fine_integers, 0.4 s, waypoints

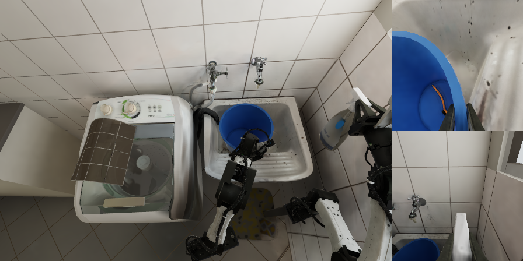R 221 -328 729, 94 -34 0, -34 -94 0, 18. L 329 -167 276, 21 -75 -62, -97 -7 -24, 15. Camera 68 187 1217, 45 -6 -89, -32 -94 -10
22108,-32843,72887,20373,-3626,20316,1758,32863,-16668,27612,17347,-18185,10646,1466

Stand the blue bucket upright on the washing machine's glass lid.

22119,-32825,72907,20369,-3610,20333,58,33109,-16762,34365,17051,-18181,10950,0
